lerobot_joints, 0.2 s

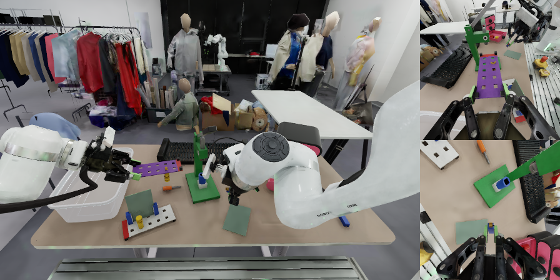R joints 30 -17 12 -155 -44 162 9, 368 -91 101, 51 10 -86, 83 -30 46, 16. L joints -40 -31 38 -160 -64 138 122, 408 240 157, 25 -83 -49, -96 -29 0, 71. Camera -118 11 589, 86 -3 -50, -2 -100 2
{"right_j1.pos": 30.0, "right_j2.pos": -16.8, "right_j3.pos": 12.4, "right_j4.pos": -155.3, "right_j5.pos": -43.7, "right_j6.pos": 161.5, "right_j7.pos": 9.1, "right_grip.pos": 19, "left_j1.pos": -39.6, "left_j2.pos": -31.0, "left_j3.pos": 38.5, "left_j4.pos": -159.6, "left_j5.pos": -63.7, "left_j6.pos": 138.0, "left_j7.pos": 121.6, "left_grip.pos": 84}

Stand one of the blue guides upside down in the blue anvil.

{"right_j1.pos": 25.6, "right_j2.pos": -15.0, "right_j3.pos": 16.1, "right_j4.pos": -153.7, "right_j5.pos": -49.4, "right_j6.pos": 164.9, "right_j7.pos": 23.0, "right_grip.pos": 0, "left_j1.pos": -39.6, "left_j2.pos": -31.0, "left_j3.pos": 38.5, "left_j4.pos": -159.6, "left_j5.pos": -63.7, "left_j6.pos": 138.0, "left_j7.pos": 121.6, "left_grip.pos": 37}
